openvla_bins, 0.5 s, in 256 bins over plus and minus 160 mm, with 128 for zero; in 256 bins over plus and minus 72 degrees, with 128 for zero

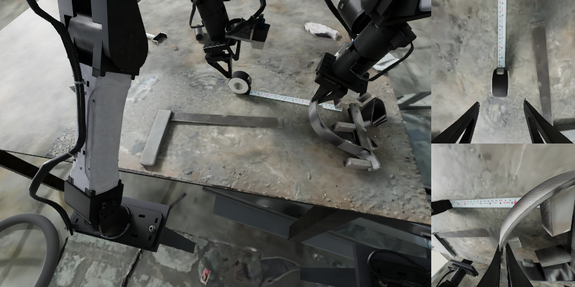R 245 -108 486, -17 42 89, 88 47 -6, 6. L 45 -215 552, 37 56 74, -33 82 -46, 69. Camera 457, -11 -52 -85

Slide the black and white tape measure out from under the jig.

128 128 128 128 128 128 0 128 128 129 128 128 128 194
